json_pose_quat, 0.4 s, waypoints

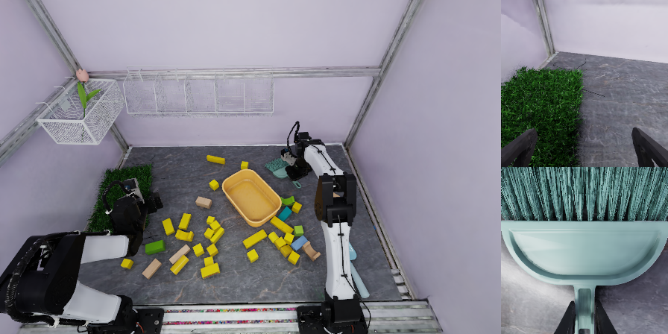R 522 -262 15, 17 11 -98, 48 -88 -1, 19. L 398 342 101, 92 24 -30, 25 -97 -1, 92. Camera -53 -63 790, 64 -1 -77, -2 -100 -1
{"right": {"position": [0.522, -0.262, 0.015], "rotation": [0.030, -0.963, -0.248, -0.097], "gripper": 0.019}, "left": {"position": [0.398, 0.342, 0.101], "rotation": [0.076, -0.800, -0.098, -0.587], "gripper": 0.092}}

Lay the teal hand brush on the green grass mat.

{"right": {"position": [0.501, -0.220, 0.102], "rotation": [0.182, -0.952, -0.190, -0.157], "gripper": 0.000}, "left": {"position": [0.394, 0.279, 0.131], "rotation": [-0.124, -0.821, -0.084, -0.550]}}
